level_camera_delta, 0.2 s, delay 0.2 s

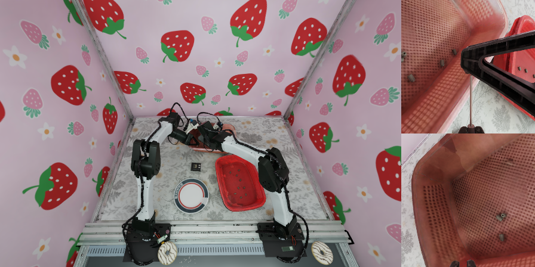R 27 746 577, -17 71 68, 77 52 -36, 6. L -22 758 546, 80 59 -6, 41 -62 -67, 4. Camera 878, 0 77 63, 100 0 0

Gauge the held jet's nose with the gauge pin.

R499486507504502502496 L500500498499500500496
